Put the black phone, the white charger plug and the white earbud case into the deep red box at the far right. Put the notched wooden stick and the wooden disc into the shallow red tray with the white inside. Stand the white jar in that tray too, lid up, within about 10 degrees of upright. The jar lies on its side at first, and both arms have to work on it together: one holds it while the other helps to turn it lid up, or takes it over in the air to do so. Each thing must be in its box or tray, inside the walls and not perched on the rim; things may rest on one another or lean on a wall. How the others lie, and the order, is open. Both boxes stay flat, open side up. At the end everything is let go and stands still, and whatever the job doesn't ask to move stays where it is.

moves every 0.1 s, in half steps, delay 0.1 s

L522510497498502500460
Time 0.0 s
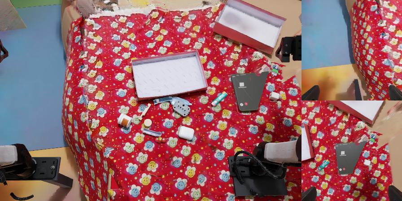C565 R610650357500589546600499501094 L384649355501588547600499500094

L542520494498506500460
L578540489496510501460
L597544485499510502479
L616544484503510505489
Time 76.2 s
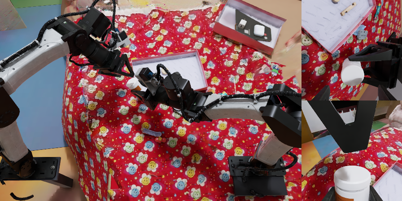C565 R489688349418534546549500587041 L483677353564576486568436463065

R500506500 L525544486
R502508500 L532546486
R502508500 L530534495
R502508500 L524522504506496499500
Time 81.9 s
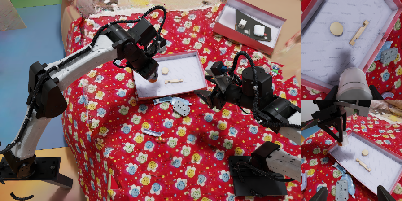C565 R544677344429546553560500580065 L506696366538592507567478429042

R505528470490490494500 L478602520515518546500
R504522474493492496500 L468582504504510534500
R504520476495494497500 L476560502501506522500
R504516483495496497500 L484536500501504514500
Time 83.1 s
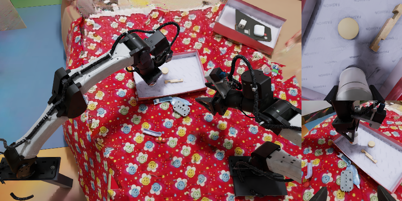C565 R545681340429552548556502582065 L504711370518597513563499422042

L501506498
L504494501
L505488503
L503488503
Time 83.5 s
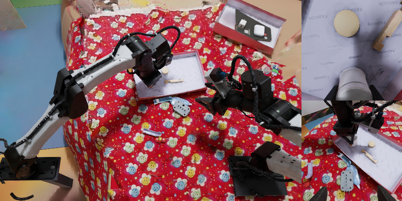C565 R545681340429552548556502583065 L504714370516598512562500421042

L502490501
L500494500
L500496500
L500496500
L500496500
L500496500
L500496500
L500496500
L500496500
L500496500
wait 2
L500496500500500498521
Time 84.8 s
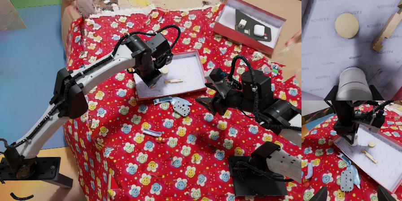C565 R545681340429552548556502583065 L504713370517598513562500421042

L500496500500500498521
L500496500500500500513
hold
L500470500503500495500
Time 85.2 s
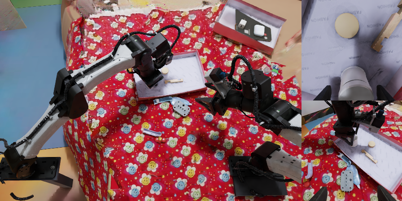C565 R545681340429552548556502583065 L504713370517598513562500421061

L502444501508500490500
L494404493511500485500
L487366489514500482500
L467354473511500485500
L444364456503500495500
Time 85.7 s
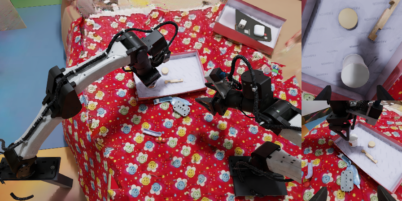C565 R545681340429552548556502583065 L501703368519597515562500421062

L431406447495500505500
L433444446490500511500
L451480460491500513500
L470496477492500510500
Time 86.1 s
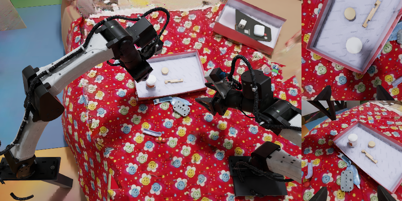C565 R545681340429552548556502583065 L493686361520597515562500421062

L485496487495500505500
L492494492
L495494495
L497492497
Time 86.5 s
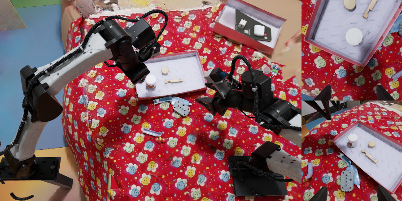C565 R545681340429552548556502583065 L491687360517598513562500421062

L500492498
L500492500
L500492502
L502492501
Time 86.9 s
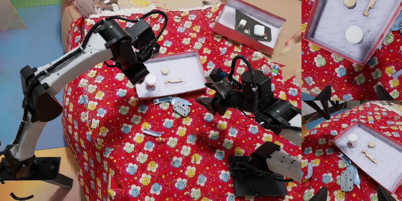C565 R545681340429552548556502583065 L490687359516598512562500421062

L502492501
L502494501
L500496502
L500496502
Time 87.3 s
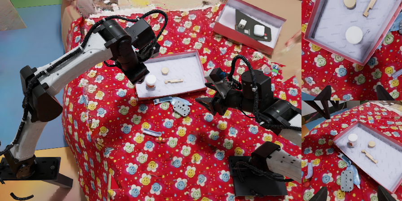C565 R545681340429552548556502583065 L490686359516598513562500421062

L500496502
L500496502
L500496502
L500496502
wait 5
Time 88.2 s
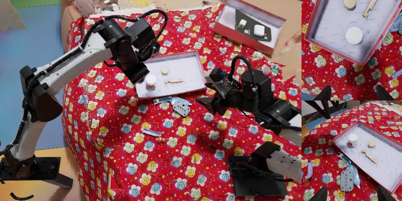C565 R545681340429552548556502583065 L490686359517598513562500421062

hold
hold
hold
hold
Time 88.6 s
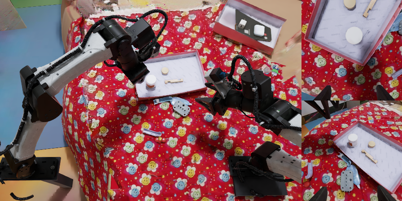C565 R545681340429552548556502583065 L490686359517598513562500421062

hold
hold
hold
hold
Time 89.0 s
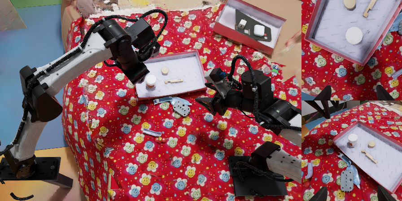C565 R545681340429552548556502583065 L490686359517598513562500421062

done
